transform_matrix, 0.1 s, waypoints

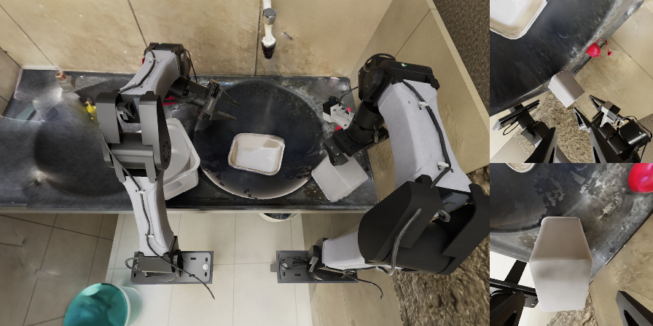R 263 -261 154, -5 -11 -99, 48 -87 7, 91. L 394 30 142, -13 -88 -45, 64 -42 64, 34. Camera -5 14 701, 40 -2 -92, -1 -100 2
right matrix: 0.876 0.480 -0.049 0.263 0.473 -0.874 -0.110 -0.261 -0.096 0.073 -0.993 0.154; gripper: 0.091
left matrix: 0.760 0.637 -0.130 0.394 0.206 -0.425 -0.882 0.030 -0.617 0.643 -0.454 0.142; gripper: 0.034

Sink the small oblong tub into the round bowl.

right matrix: 0.881 0.467 -0.076 0.247 0.463 -0.884 -0.071 -0.260 -0.100 0.027 -0.995 0.162; gripper: 0.092
left matrix: 0.686 0.710 -0.158 0.392 0.196 -0.390 -0.900 0.025 -0.701 0.586 -0.407 0.141; gripper: 0.035
